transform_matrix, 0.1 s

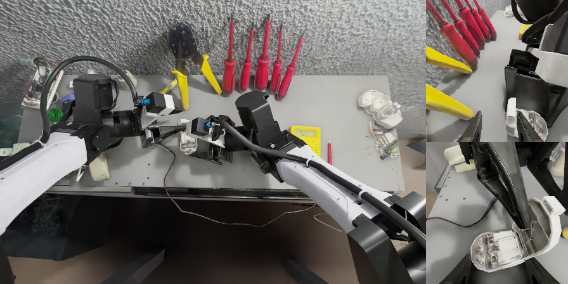R 402 108 13, 1 88 -47, 100 -2 -1, 61. L 440 147 63, 27 -86 -43, -95 -30 0, 38. Camera 259 38 622, 23 5 -97, 7 -100 -3
right matrix: 0.016 1.000 0.012 0.402 0.471 -0.018 0.882 0.108 0.882 -0.009 -0.471 0.013; gripper: 0.061
left matrix: 0.132 -0.953 0.272 0.440 -0.405 -0.303 -0.863 0.147 0.905 0.004 -0.426 0.063; gripper: 0.038

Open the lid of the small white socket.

right matrix: 0.016 1.000 0.012 0.402 0.471 -0.018 0.882 0.108 0.882 -0.008 -0.471 0.013; gripper: 0.050
left matrix: 0.153 -0.950 0.274 0.448 -0.399 -0.313 -0.862 0.152 0.904 0.023 -0.427 0.056
